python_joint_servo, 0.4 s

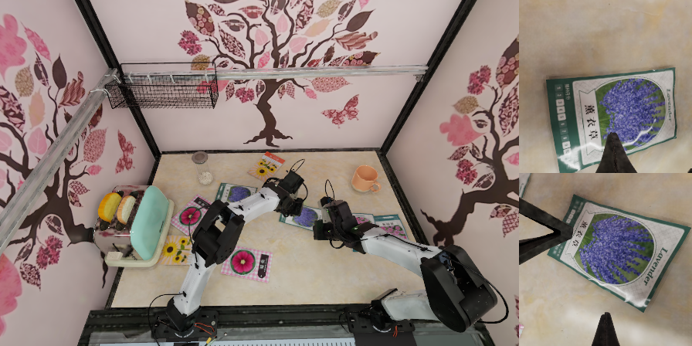R joints 26 79 35 -9 -6 24, 292 -144 55, 49 34 -80, 15 -94 -31, 0. L joints -43 127 99 -34 7 -23, 376 -77 50, 26 -40 -88, -41 -87 27, 0. Camera -119 67 888, 64 -1 -77, -2 -100 -1
right.servo_j([0.447, 1.385, 0.615, -0.161, -0.101, 0.423])
right.gripper.move(0.000)
left.servo_j([-0.746, 2.220, 1.736, -0.592, 0.124, -0.397])
left.gripper.move(0.000)

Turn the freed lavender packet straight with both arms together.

right.servo_j([0.466, 1.417, 0.601, -0.095, -0.096, 0.455])
